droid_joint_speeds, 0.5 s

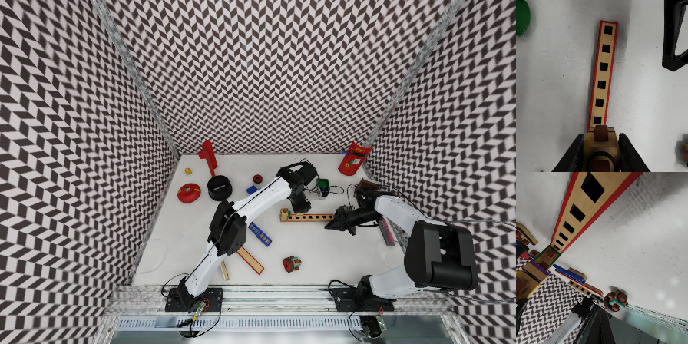R joints -8 92 55 -62 -45 29, 239 -216 84, -3 71 -70, -66 -54 -52, 0. L joints -50 132 125 -64 15 29, 310 -124 118, 1 -41 -91, -99 -14 5, 32. Camera -44 66 797, 63 1 -78, 0 -100 -1

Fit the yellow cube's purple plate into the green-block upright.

[0.01, 0.02, -0.04, 0.01, -0.10, 0.05, 1.00, 0.00, 0.07, -0.03, 0.12, 0.02, 0.09, 1.00]
